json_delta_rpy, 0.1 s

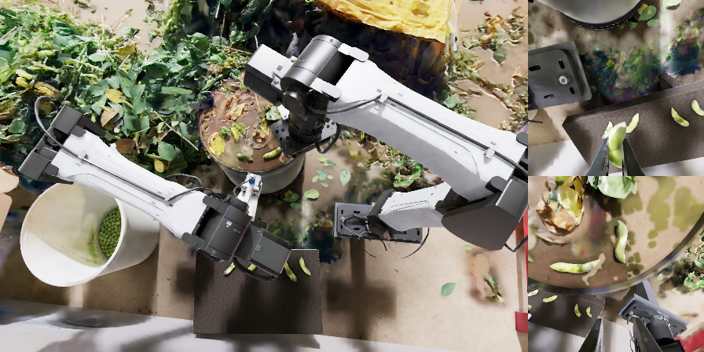R 123 -21 380, -2 1 -100, 53 -85 -2, 28. L -52 87 289, 4 1 -100, -20 -98 -2, 13. Camera -71 5 927, 22 7 -97, 9 -99 -6

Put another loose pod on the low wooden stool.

{"right": {"position": {"x": 4.6, "y": 4.8, "z": 0.1}, "grip": 0.30}, "left": {"position": {"x": -10.4, "y": -4.4, "z": -10.0}, "rotation": {"roll": 0.4, "pitch": 0.1, "yaw": -2.6}, "grip": 0.11}}
